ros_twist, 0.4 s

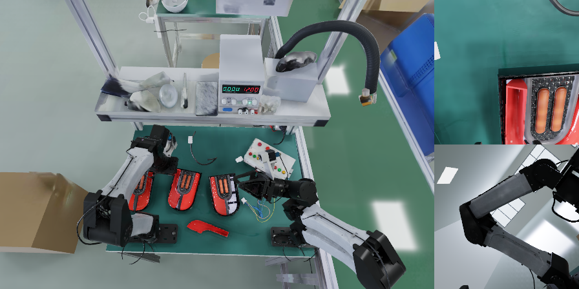R 110 -36 304, -1 95 30, 62 24 -74, 54. L 226 219 111, 11 -16 -98, -19 -97 13, 36. Camera -147 31 971, 50 1 -86, 2 -100 1

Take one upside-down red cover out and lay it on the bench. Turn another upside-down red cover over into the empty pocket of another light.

right_twist: {linear: {x: 0.000, y: 0.000, z: 0.000}, angular: {x: 0.00, y: 0.00, z: 0.00}}
right_gripper: {position: 0.055}
left_twist: {linear: {x: 0.005, y: -0.015, z: -0.015}, angular: {x: 0.00, y: -0.01, z: -0.01}}
left_gripper: {position: 0.036}
